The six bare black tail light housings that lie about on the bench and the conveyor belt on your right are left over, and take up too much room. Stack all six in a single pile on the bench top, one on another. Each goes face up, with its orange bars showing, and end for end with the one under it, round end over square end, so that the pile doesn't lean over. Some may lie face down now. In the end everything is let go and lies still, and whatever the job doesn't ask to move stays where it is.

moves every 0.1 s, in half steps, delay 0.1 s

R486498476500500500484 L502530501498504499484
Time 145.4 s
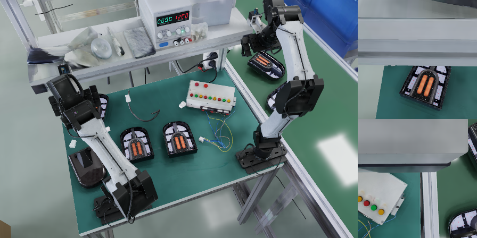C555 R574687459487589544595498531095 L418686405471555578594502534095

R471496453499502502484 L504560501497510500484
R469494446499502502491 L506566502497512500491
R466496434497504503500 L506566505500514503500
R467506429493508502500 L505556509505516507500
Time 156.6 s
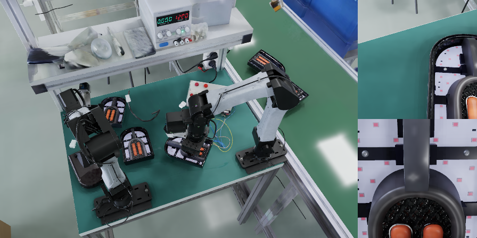C555 R517737382499600503537498593060 L415739432501568573600500499079

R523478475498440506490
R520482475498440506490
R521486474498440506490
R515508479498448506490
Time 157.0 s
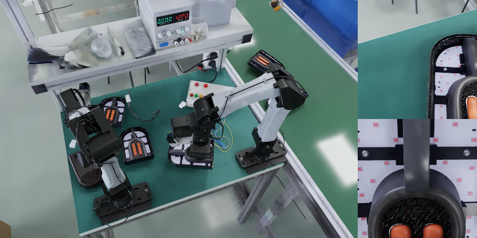C555 R522737378499600502507498600060 L415739432501568573600500499079

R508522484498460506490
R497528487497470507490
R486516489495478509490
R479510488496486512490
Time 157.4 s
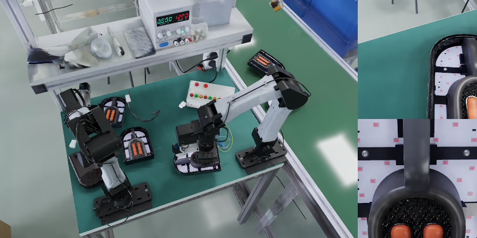C555 R526743377502600503493497600060 L415739432501568573600500499079

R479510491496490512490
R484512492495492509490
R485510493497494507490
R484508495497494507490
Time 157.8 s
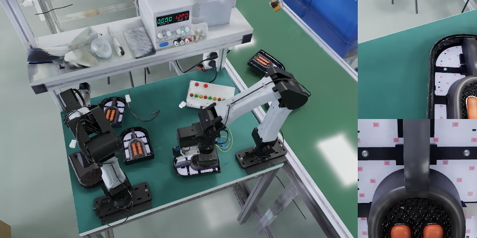C555 R525746377500600502490498599060 L415739432501568573600500499079

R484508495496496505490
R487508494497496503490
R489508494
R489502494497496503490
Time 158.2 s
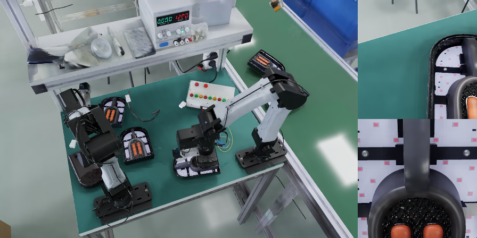C555 R525749376500600502489498599060 L415739432501568573600500499079

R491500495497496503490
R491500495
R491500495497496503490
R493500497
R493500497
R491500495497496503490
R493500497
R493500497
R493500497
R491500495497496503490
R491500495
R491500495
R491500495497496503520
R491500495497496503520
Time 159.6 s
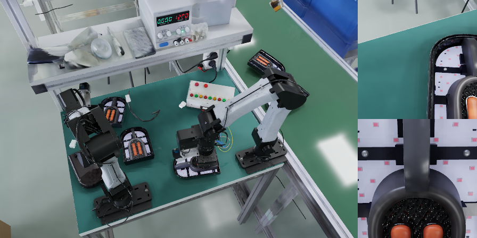C555 R525749376500600502489498599060 L415739432501568573600500499079

R493500497497496503518
R497498497
hold
R504498501
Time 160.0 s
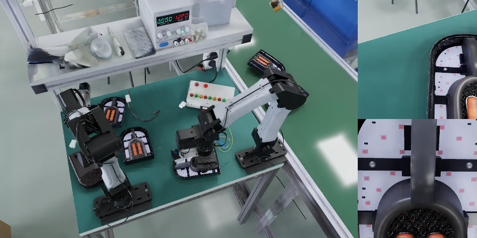C555 R523749376497600501487499599078 L415739432501568573600500499079

R504468501 L526494490503502500500
R504440501 L553488479507504498500
R504430501 L560486474507504498500
R500420487 L567496477504504501500
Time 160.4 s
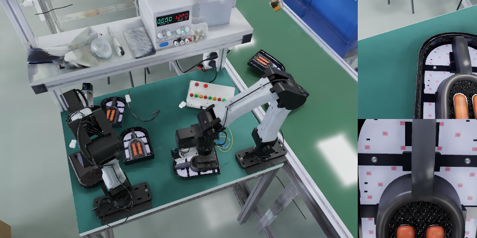C555 R523746376498600501487499599078 L420739430503568573600499496079

R509418476503502500500 L567510487502504501500
R512414466 L578530486496504502500
R513430477503508500500 L551524488
R515444469504514498500 L516508493502494504500
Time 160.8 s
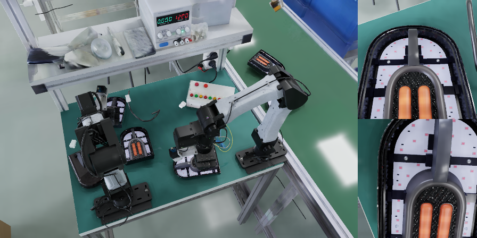C555 R522736370496600500484499599078 L434741428509569572599498489079

R518454453507516498500 L491494498506490505500
R514450432508516499500 L487494497506490505500
R507462454507518501500 L488496496505492504500
R507470459510522500500 L489498494503494503500
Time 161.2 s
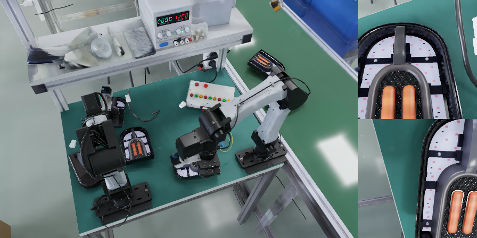C555 R523729358495600500484499599078 L435742428508569572599499490079

R509472454512522502500 L491496495503494503500
R506466435512522504500 L492496494503496503500
R505472453509518505500 L492498494503496503500
R506472458509522505500 L492498494503496503500
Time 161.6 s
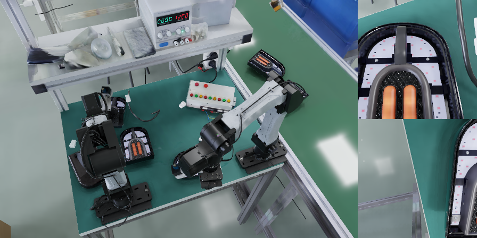C555 R524727349495600503487496599078 L435742428508569572599499490079

R507472457511522506500 L494498495503496503500
R503468443511522509500 L494496495503496503500
R505474455509518508500 L492496494503496503500
R504478470509520508500 L492498494503496503500
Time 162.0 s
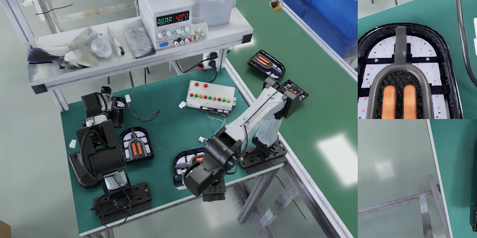C555 R525724338493600505492494600078 L435742428508569572599499490079

R504478480511520506500 L494498495503496503500
R501478480509518508500 L494496495503496503500
R502480478509514508500 L494498495503496503500
R502482488508514506500 L492498494503496503500
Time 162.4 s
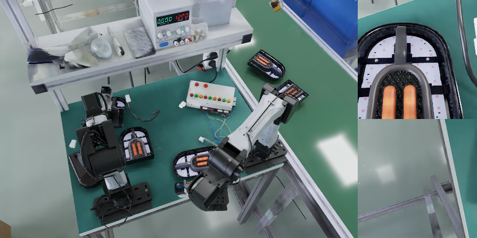C555 R526723331491599507497493600078 L435742428508569572599499490079

R499482494508512506500 L492496494503496503500
R497482497508512506500 L492496494503496503500
R498484496508510506500 L494498495503496503500
R498484496508510506500 L494498495503496503500
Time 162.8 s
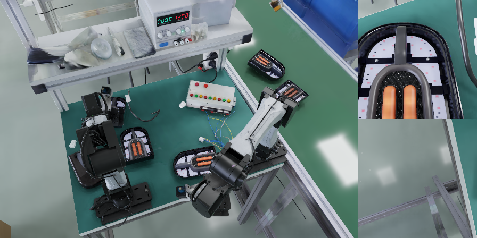C555 R527722328490599508499492600079 L435742428508569572599499490079

R498486496508510506500 L494498495503496503500
R497486503506508505500 L492498494503496503500
R497486507506508505500 L492498494503496503500
R496486512507508503500 L494496495503496503500
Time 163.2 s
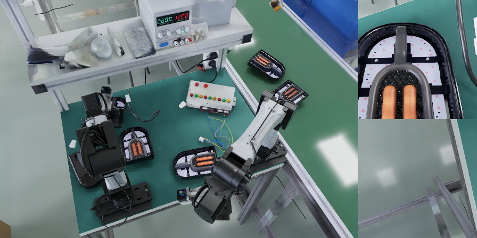C555 R527722326489599509500491600079 L435742428508569572599499490079

R496486512507506503500 L493496497503496503500
R496488512506506505500 L493496497503496503500
R496488512506506505500 L493498497
R496488512506506505500 L494498495
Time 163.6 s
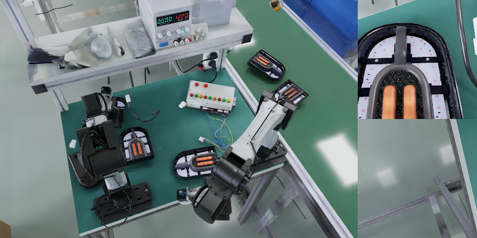C555 R527721326489599509501491600079 L435742428508569572599499490079

R496488512506506505500 L494498495
R496488512506506505500 L494498495
R496490512506506505500 L494498495
R497490510505504504500 L494498495
R499494507 L494498495
R499494504 L494498495
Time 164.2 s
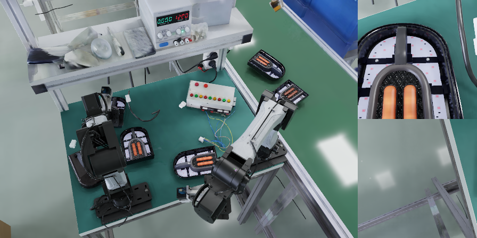C555 R527721326488599511503490599079 L435742428508568572599499490079

R499494504 L493498497
R499494504 L494498498
R500494503 L496500499
R500494503 L496500499
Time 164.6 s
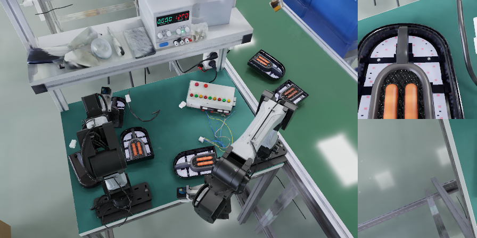C555 R527721327488599511503489599079 L435741428507568573600500491079

R500494503 L496500499
R497494503 L496500499
R497494503 L496500499
R497496503 L496502499
R500496503
R500498503
R500496503
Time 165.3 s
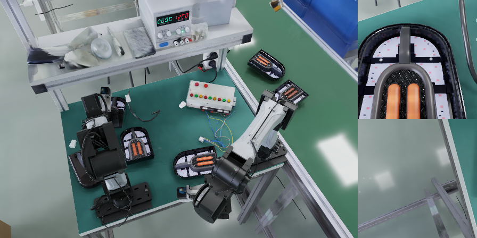C555 R527720327488599511503489599079 L435741428506568573600500491079

R500496503
R500498503
R499498502
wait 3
L491502521500498500491
L485504537500498500491
L480504550500498500495
L482494547
L488492534
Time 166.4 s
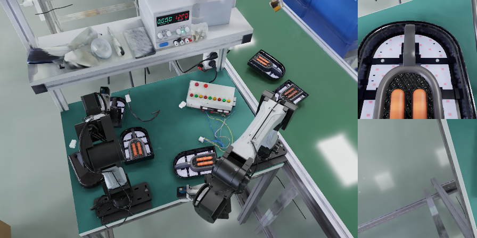C555 R526720327488599512504489599079 L433744432506569572600499493071

L494502521
L496512512
L498520506
L500524500
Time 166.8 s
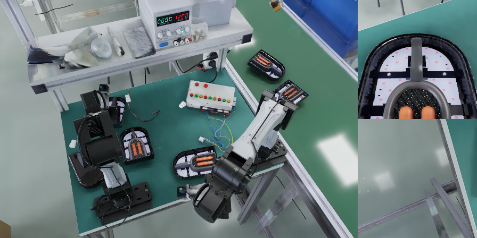C555 R526720327488599512504489599079 L432744434505567574600501493071

L500520500
L500520500
L499520502
L500524500
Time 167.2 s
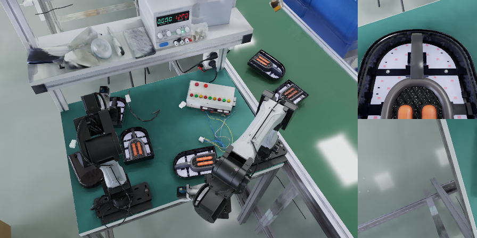C555 R526720327488599512504489599079 L432746434505567574600501493071

L501522498
L502514501
L502508501
L502508501
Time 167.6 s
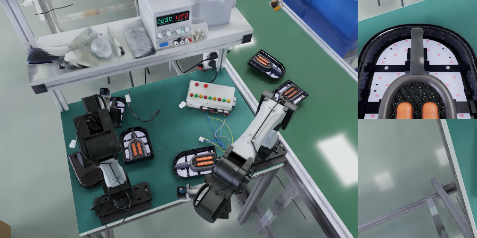C555 R526720327488599512504489599079 L432748433505567574600501493071

L502508501
L503510500
L503510500
L503510500
L503510500
L503510500
L503510500
L503508500
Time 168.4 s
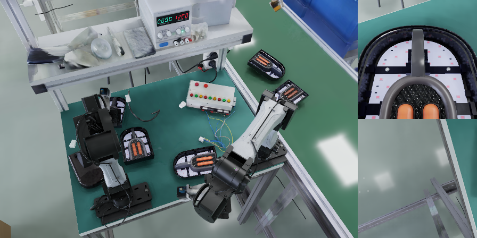C555 R526720327488599512504489599079 L432748433505567574600501493071

L502506501
L502502501
hold
hold
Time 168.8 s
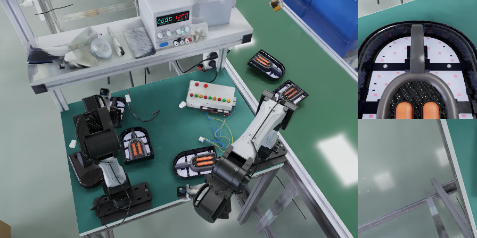C555 R526720327488599512504489599079 L432749433505568573600500493071

hold
L502498501500500500460
L502498501500500500460
L502498501500500500460
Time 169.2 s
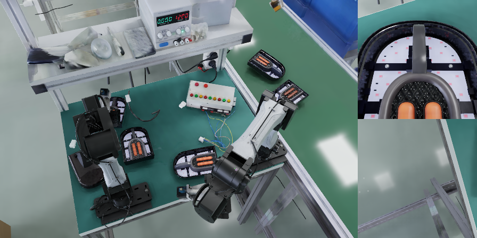C555 R526720327488599512504489599079 L431749433505568573600500493064

L502498501500500500460
L502498501500500500460
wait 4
L496466515509502502490
L493434531517502504490
L511394527528512507490
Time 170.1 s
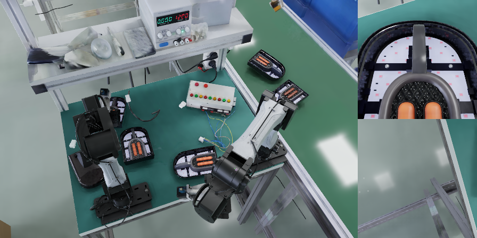C555 R526720327488599512504489599079 L431749433505568573600500493064

L529356524536520509490
L554354513539530509490
L573376505535538508490
L582412497525542507490
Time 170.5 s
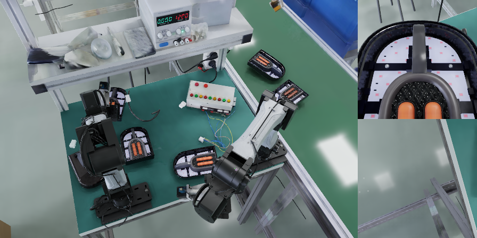C555 R526720327488599512504489599079 L434735434507559580599504488064

L589438485516542505490
L592446479512544504490
L595446474510544503490
L596454467509544502490
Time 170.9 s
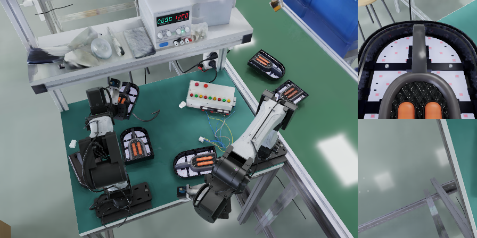C555 R526720327488599512504489599079 L447728431520556581596507471064

L596456462509544502490
L595458459509542502490
L568464470509532502490
L568470467507532501490
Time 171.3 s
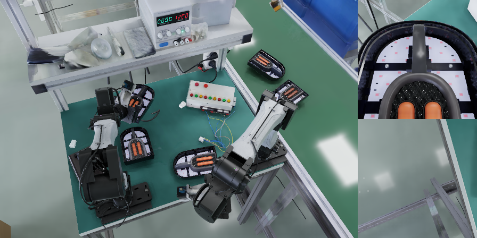C555 R526720327488599512504489599079 L460725426535556575589507454064

L570474461506534499490
L583472452507540501490
L567472462508534499490
L565474458507534498490
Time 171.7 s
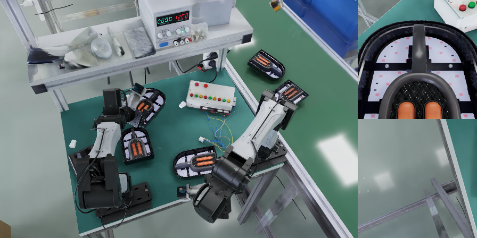C555 R526720327488599512504489599079 L470724420544557569581507442064

L568480452506534499490
L579478443506540499490
L584476437506542499490
L581482435504542498490
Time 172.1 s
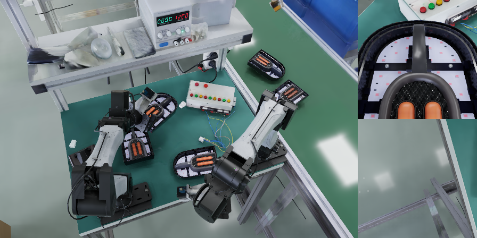C555 R526720327488599512504489599079 L481722412555558560570507429064

L576484435503540497490
L573482433503542497490
L571482431503542497490
L570480433503540497490
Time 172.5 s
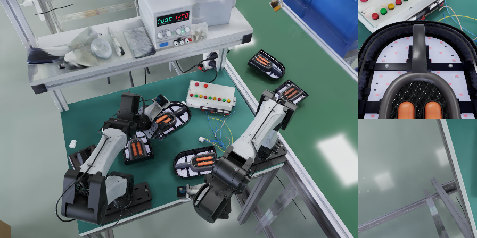C555 R526720327488599512504489599079 L491723403564560549557506418064

L568476432504542495490
L567474431505542494490
L560470435505538494490
L560470430505540494490
